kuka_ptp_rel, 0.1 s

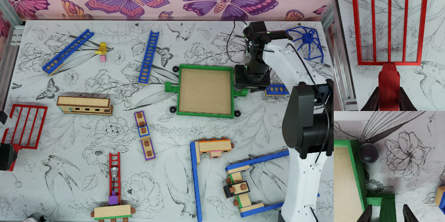R joints 6 132 108 -65 -1 11, 445 -248 33, 0 2 -100, -7 -100 -2, 43. L joints 41 78 46 -47 12 45, 215 441 79, 28 -3 -96, -9 -100 0, 28. Camera 3 2 866, 40 0 -92, 0 -100 0

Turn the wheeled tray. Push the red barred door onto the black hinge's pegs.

R: PTP_REL {A1 -0.44, A2 -1.30, A3 -0.47, A4 -1.31, A5 -0.27, A6 -0.12}
R: GRIP(44.1)
L: PTP_REL {A1 -3.51, A2 0.73, A3 2.91, A4 -0.89, A5 0.54, A6 -2.75}
L: GRIP(0.0)
